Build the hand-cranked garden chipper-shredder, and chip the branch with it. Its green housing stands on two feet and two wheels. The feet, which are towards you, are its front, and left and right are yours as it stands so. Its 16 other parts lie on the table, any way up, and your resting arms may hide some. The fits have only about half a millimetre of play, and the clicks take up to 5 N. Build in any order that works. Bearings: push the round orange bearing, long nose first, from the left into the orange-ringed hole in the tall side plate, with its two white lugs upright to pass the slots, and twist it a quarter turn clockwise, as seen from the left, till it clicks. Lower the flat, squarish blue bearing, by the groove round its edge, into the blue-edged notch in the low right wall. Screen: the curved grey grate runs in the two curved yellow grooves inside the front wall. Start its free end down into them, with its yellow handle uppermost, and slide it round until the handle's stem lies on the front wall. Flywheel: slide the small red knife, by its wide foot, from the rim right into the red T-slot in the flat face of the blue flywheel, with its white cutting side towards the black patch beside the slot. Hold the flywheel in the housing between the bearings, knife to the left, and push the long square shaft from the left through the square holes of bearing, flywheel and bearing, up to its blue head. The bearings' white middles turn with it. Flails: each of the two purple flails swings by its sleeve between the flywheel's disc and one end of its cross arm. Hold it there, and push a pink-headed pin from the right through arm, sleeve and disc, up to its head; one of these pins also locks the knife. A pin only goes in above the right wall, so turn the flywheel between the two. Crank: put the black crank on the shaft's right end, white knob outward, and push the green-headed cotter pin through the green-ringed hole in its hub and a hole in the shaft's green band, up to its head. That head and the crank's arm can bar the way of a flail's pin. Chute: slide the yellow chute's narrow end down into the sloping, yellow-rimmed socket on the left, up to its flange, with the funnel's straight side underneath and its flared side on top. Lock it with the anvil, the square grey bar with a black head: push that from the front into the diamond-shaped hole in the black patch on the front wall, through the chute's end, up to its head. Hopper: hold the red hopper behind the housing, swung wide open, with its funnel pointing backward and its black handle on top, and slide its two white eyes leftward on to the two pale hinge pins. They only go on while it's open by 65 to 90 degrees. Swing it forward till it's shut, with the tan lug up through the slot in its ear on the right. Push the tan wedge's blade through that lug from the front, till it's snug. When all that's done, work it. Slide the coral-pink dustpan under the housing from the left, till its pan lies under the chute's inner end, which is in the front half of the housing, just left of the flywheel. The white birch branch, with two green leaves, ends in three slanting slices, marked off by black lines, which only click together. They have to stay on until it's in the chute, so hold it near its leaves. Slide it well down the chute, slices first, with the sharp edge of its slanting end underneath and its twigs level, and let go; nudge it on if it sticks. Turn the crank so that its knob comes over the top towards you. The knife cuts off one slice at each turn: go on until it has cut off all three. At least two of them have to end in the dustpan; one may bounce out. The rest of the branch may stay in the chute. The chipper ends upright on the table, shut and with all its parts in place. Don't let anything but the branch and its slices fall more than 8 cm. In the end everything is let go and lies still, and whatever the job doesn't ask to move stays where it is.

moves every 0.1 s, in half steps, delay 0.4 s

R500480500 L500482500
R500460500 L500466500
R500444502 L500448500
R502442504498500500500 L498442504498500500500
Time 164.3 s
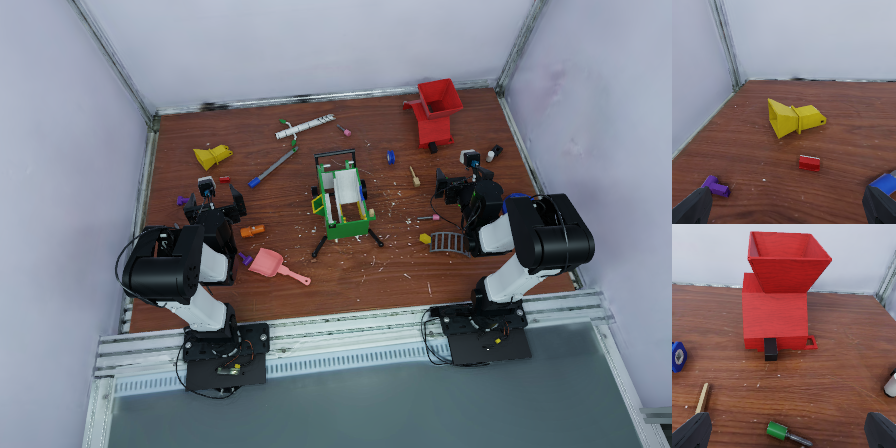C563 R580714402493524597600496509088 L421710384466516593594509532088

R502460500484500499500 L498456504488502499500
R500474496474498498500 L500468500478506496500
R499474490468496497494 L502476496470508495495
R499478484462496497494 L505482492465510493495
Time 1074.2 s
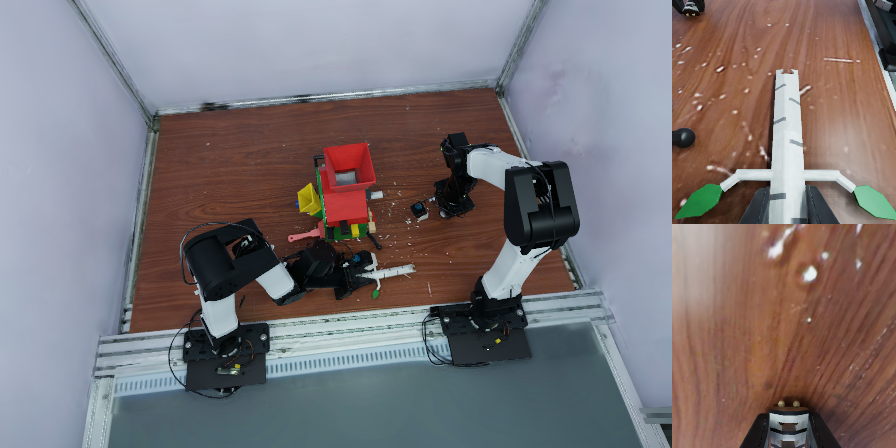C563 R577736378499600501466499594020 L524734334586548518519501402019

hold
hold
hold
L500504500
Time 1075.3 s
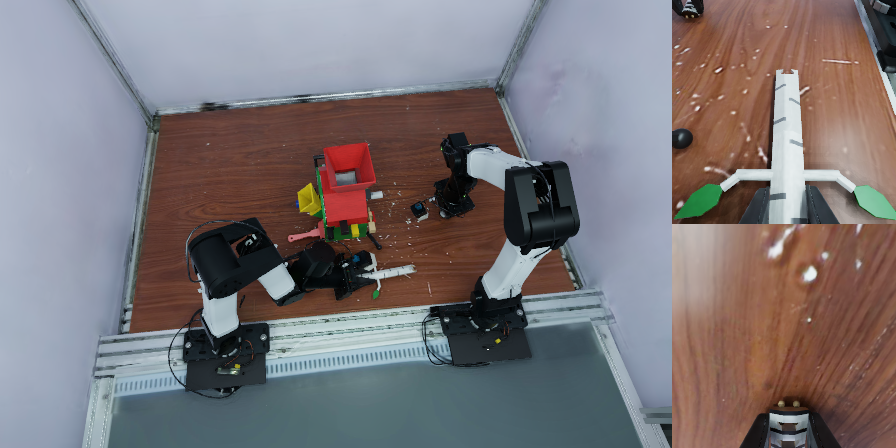C563 R577736378499600501466499594020 L524735334587547517519501402019

L500504500
L500504500
L498506500
L498504500498500502514
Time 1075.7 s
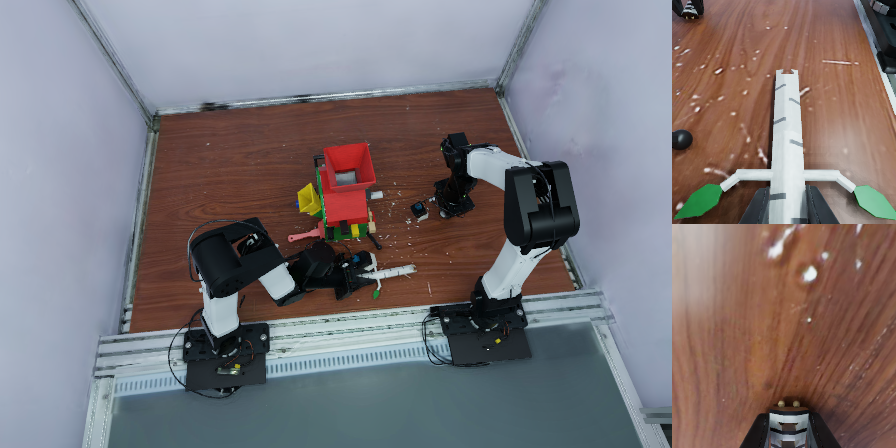C563 R577736378499600501466499594020 L524735334587546517519501402019

L498504500
L498504500498500502496
L498504500498500502488
L498504500498500502493
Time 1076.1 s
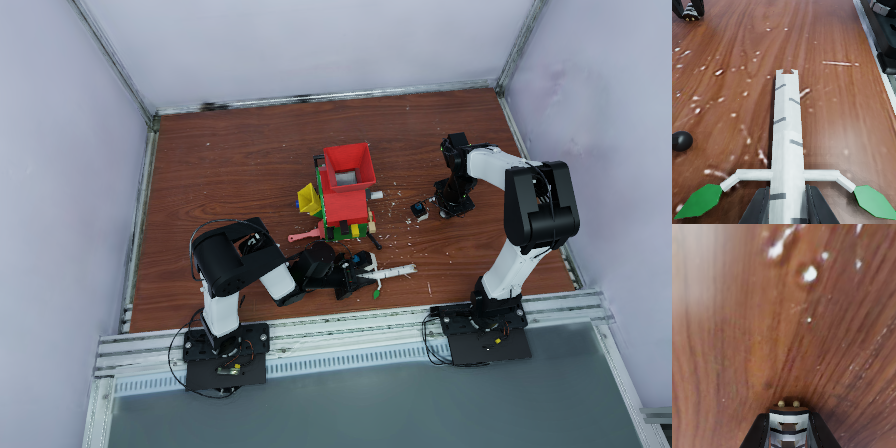C563 R577736378499600501466499594020 L524735334587546517519501402023

L498504500
L498504502
L498504502
L498504500500500502505
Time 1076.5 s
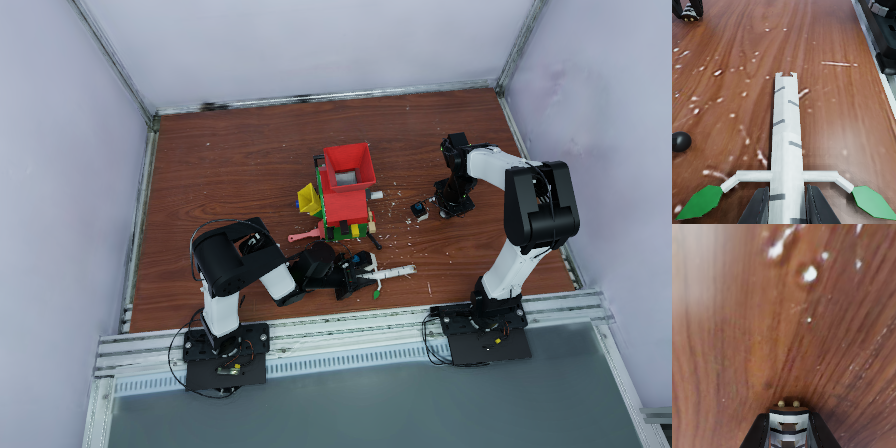C563 R577736378499600501466499594020 L525735334587546517519501402021

L498504500500498502505
L498504502
L498504502
L498504502
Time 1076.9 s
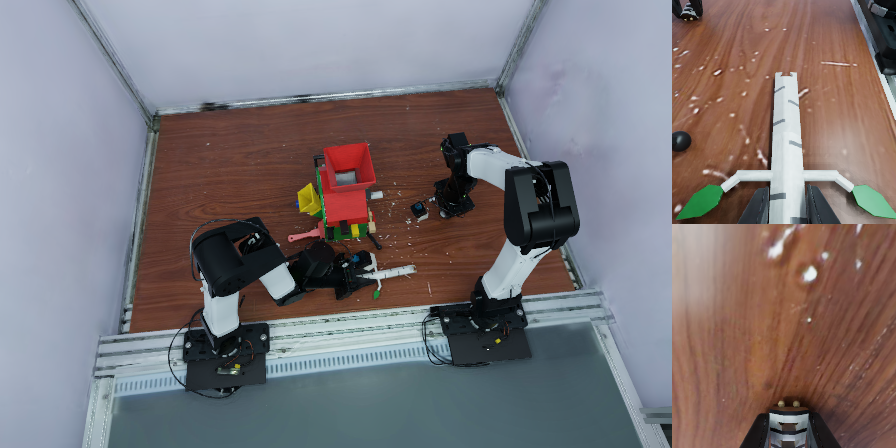C563 R577736378499600501466499594020 L524735334587546517518500402021

L500504502
L500504502500498502507
L500504500500500502507
L498504500
hold
L498504498
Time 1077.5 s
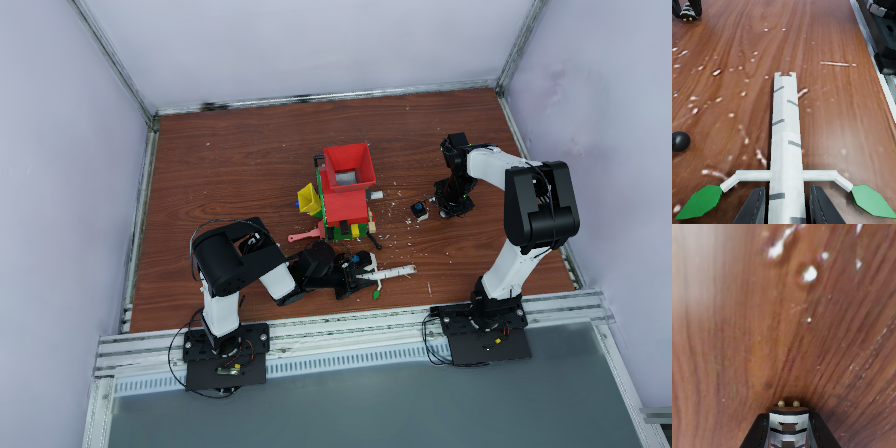C563 R577736378499600501466499594020 L524735334587546516518500402028

L498504498
L498504500
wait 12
L486490497
L476476494
L465464493
L463452491
R500486500 L465432491504502498500
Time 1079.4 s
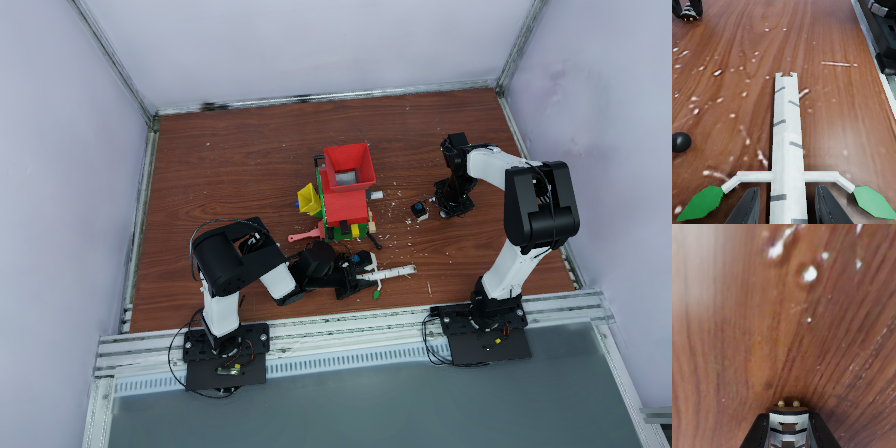C563 R577736378499600501466499594020 L524735334587546517518500402031

R502470500 L465418489504504496500
R498450498 L457416486504506498500
R496432504 L447434481502506502500
R486418495506502501500 L442474477497506508500
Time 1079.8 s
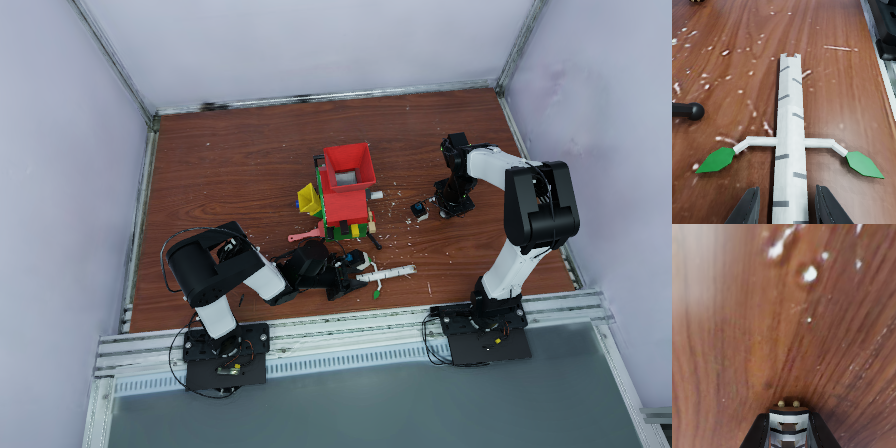C563 R577736378499600501466499594020 L517732333584552518521499402031

R482414478504506500500 L442502475497508510500
R481424468500508500500 L450516475497508508500
R472436451500508500500 L462516478500510504500
R467448441498510500500 L475506484504510496500
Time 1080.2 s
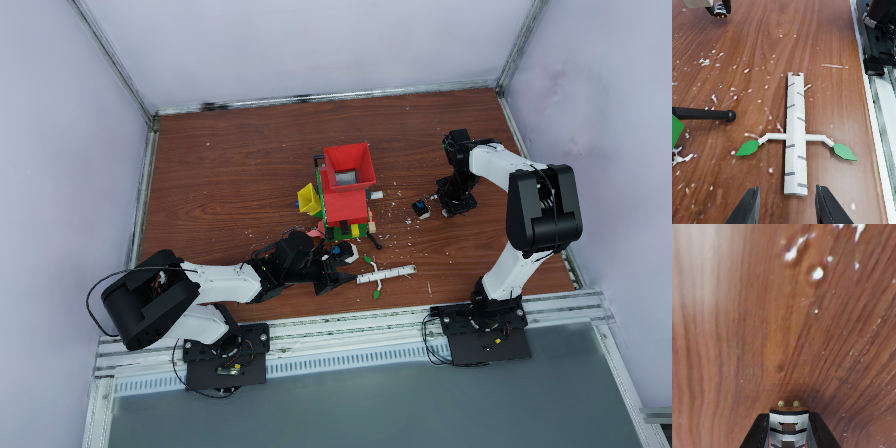C563 R577728377499600500466499594020 L509720333583552520523501403031

R462454430498510500500 L483500490507510493500
R461468422498512500500 L495488493509508489500
R459482416496514498500 L508472499511508485500
R459490418498514498500 L518464502514508483500
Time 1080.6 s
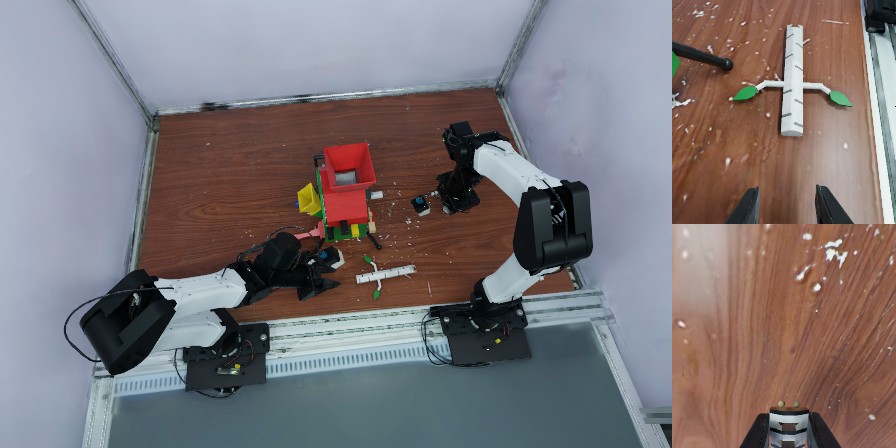C563 R573718371499600502468498595020 L500727330577562517523497403031

R459498424498516498500 L520462504514508483500
R458506428500518500500 L520464504512508483500
R458510432502520500500 L520464504512506483500
R455524440502520500500 L518466506511506485500
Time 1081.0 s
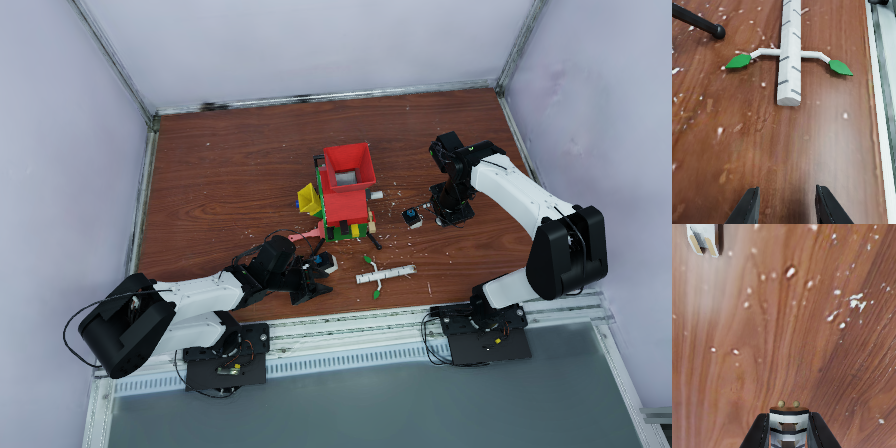C563 R566714359499600501469499595020 L497730328576564515522496403031

R454532452504520500500 L513474507509504489500
R457536466504520500500 L510484505507502493500
R463526487508518503500 L506490505505500494500
R466526501508516505500 L504494504
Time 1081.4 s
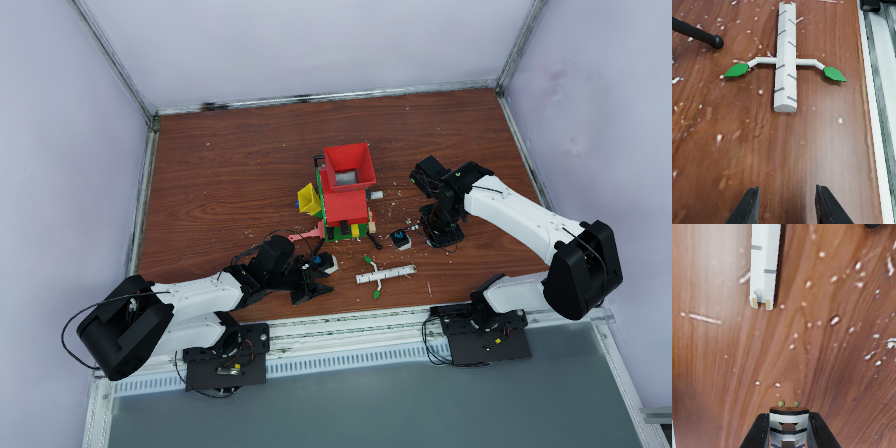C563 R559716344500600499471501596020 L498728328578560515520498402031

R469528509508514505500
R473530510506510505500
R473526510508508505500
R475518510508506505500 L498504498
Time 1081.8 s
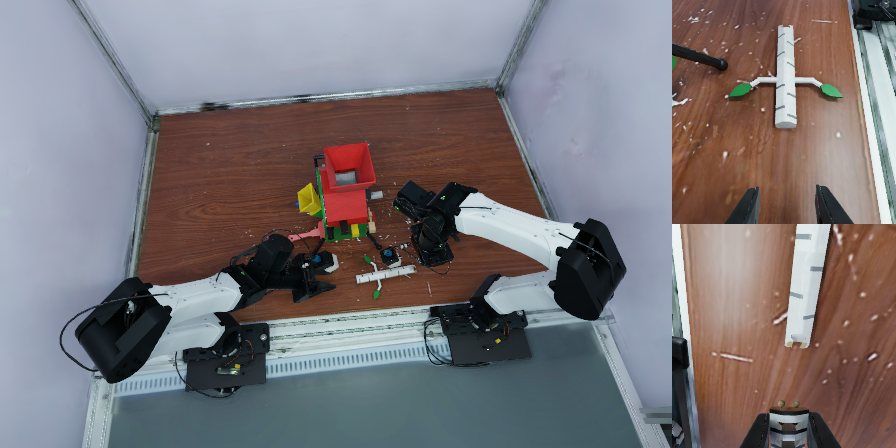C563 R555720338501600498476502597020 L499726329581557516519500402031

R477516512508504505500 L498504498
R479516512506504503500
R481518512506502503500
R479518510
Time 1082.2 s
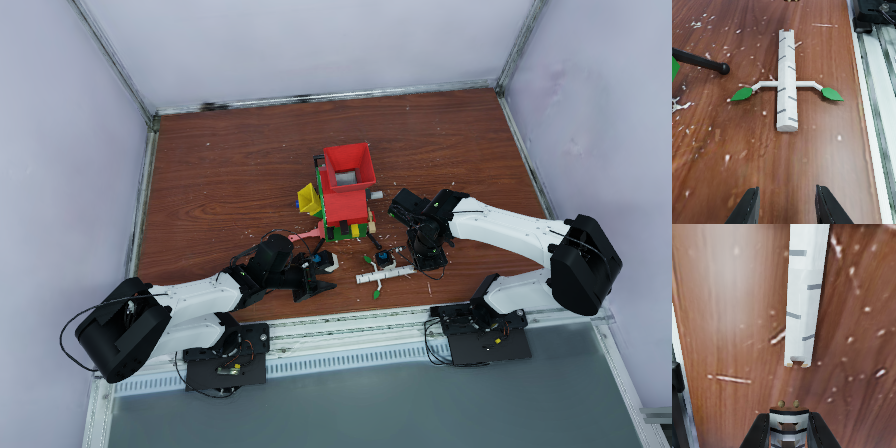C563 R553725337501600498480502598020 L499725329581556516519501402031

R481516510506502503500
R483510511506502503500
R487506511506502503500
R489504511
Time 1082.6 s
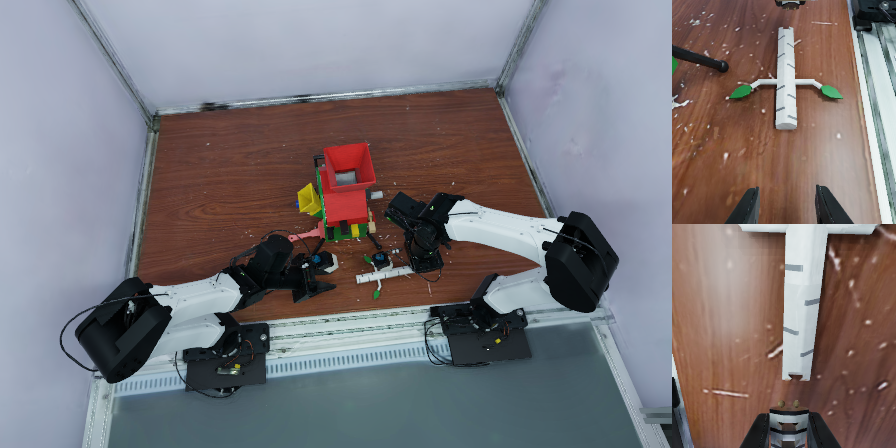C563 R552727337501600499481501598020 L499726329581557516519501402031

R489504511
R489502511
R489502511
R491502509
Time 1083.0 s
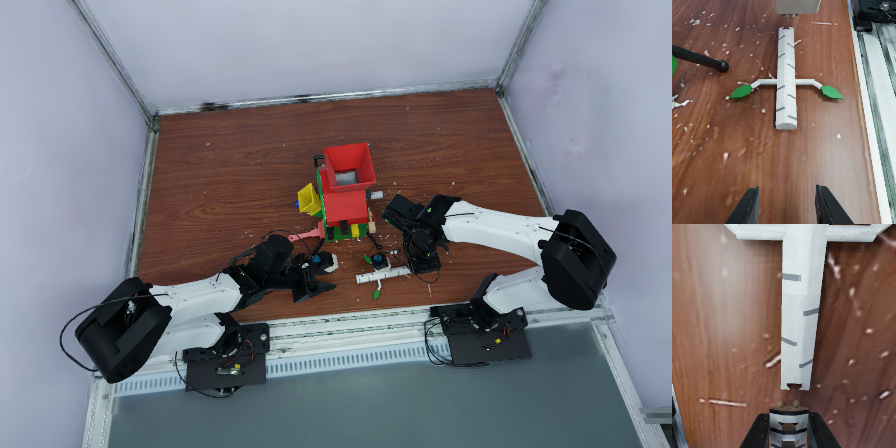C563 R551728337500600499481501598020 L499726329581557516519500402031

R493500505
R496498504
R496498502
hold
hold
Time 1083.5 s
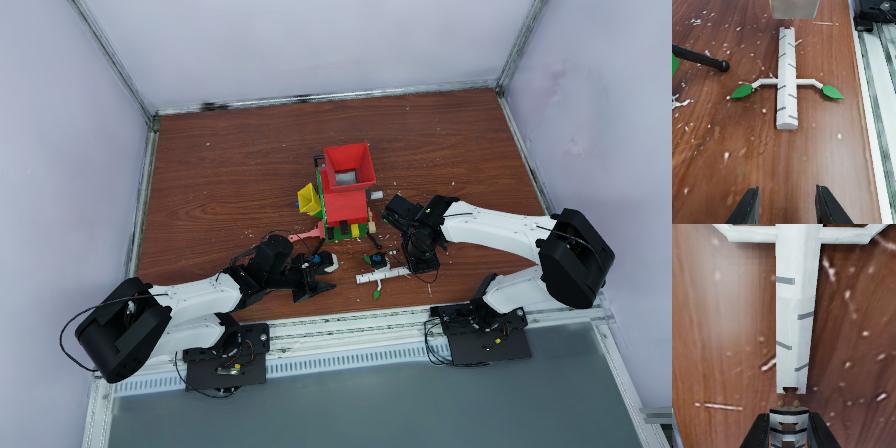C563 R550729338500600500481500598020 L499726329581557516520501402031

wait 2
R502504502
R506508505
R506508505
R510514501498500502500
R514518499
R516520499
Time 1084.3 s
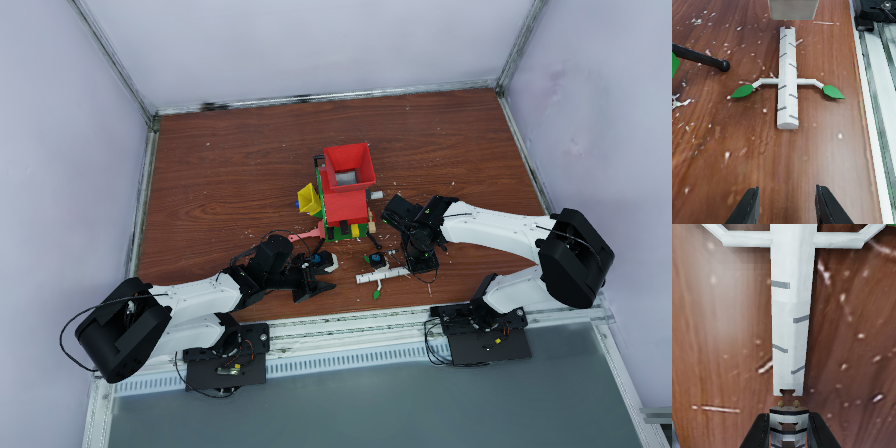C563 R549729338500600501482499598020 L499726329581557517520501402031

R510514499
R508512499
R508512499
R508510497
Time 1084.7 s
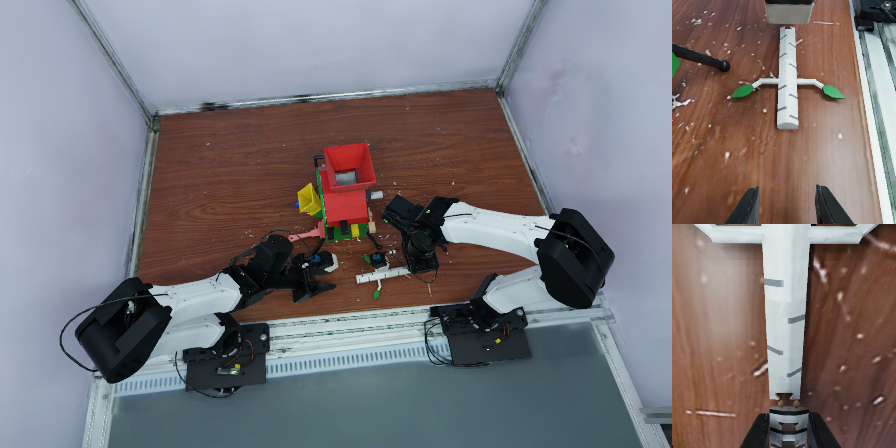C563 R550730338500600501483499598020 L499726329581557517520501402031

R506508497
R506506497
R506506497
R507506495
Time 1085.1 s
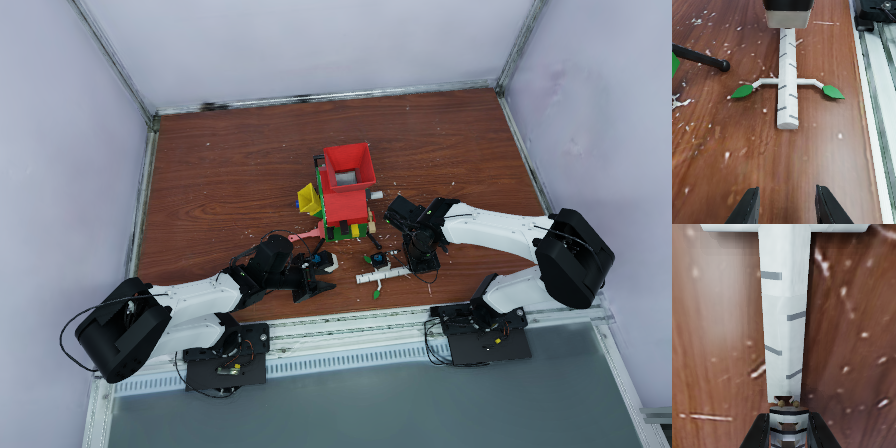C563 R551732339500600501483498598020 L499726329581557517520501402031

R505504494
hold
hold
hold
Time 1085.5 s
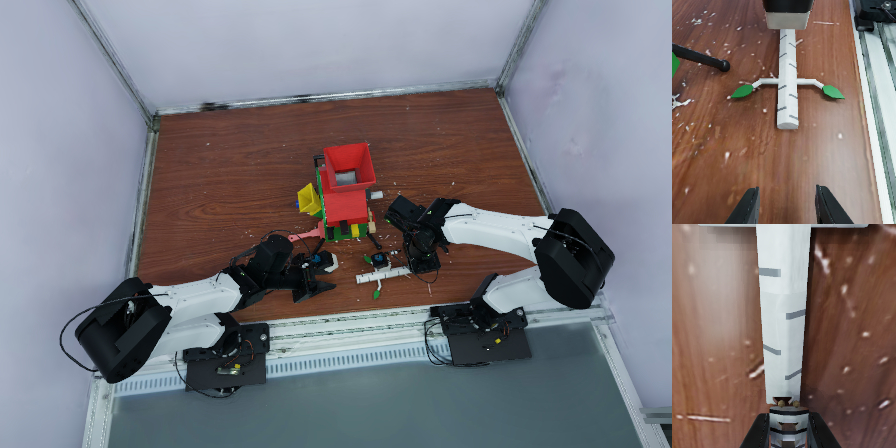C563 R552732339500600501482499598020 L499726329581557517520501402031

hold
hold
hold
hold
